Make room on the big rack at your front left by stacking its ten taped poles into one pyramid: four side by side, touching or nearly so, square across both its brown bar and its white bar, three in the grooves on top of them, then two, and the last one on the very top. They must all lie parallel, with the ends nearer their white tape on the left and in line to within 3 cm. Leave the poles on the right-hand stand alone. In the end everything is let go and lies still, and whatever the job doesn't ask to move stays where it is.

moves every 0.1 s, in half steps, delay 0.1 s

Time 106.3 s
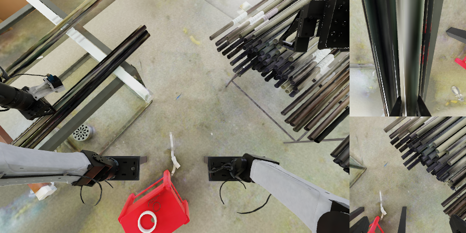C577 R567562300500588547600501498095 L385628285500600498576499434017

L499514503
L499514503
L499514503
L499514503
L499512503
L499514503
L501512502
L501512502
L501512502
L501512502
L501512502
L501512502
L501510502
L501508502
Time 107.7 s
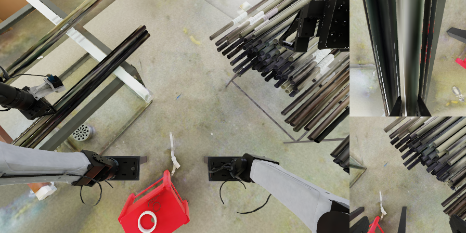C577 R567562300500588547600501498095 L385629285500600498576499434017

L500504500
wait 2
L502502499501500497514
L503502501501500497508
L503502501501500497507
hold
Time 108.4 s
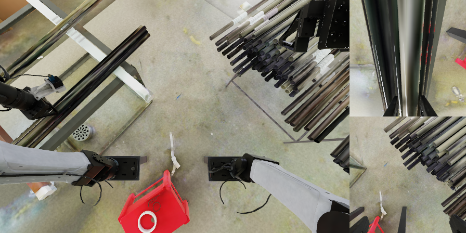C577 R567562300500588547600501498095 L385629285500600498576499434026

hold
hold
hold
L503478501500500500510
L500456500500500500510
L500430500500500500506
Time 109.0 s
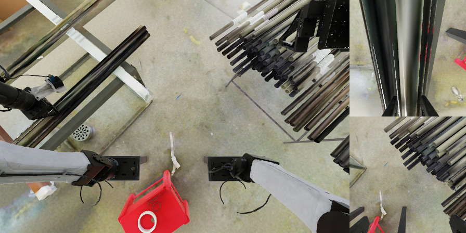C577 R567562300500588547600501498095 L385629285501600497576497435032

L496408505
L493416507512498514500
L493432507521498524500
L475452524526496528500
L451464545526496531500
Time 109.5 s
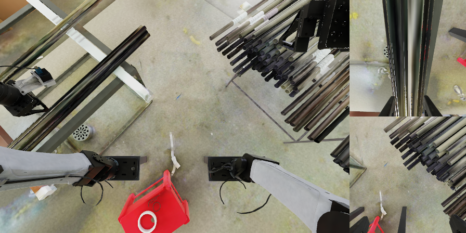C577 R567562300500588547600501498095 L384617285495600504575506435035

L440474558524496528500
L430478567522496526500
L421478573520496523500
L416476579518494524500
L414478580517494522500
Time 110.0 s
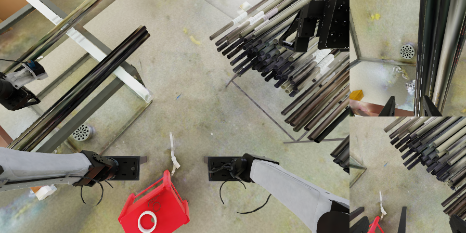C577 R567562300500588547600501498095 L375616294485598513574520436035

L416478579516494520500
L416480576515494519500
L418482575512494518500
L420484574511496517500
L421484573511496517500
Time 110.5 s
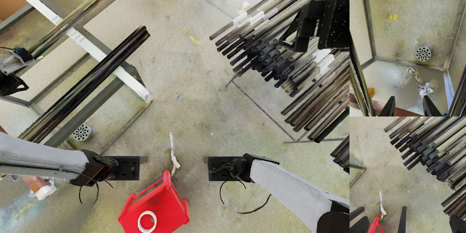C577 R567562300500588547600501498095 L361616307478596519573529438035

L420488571510494515500
L420490571510494515500
L422492570509494513500
L428500565508494512500
L430506564505496511500
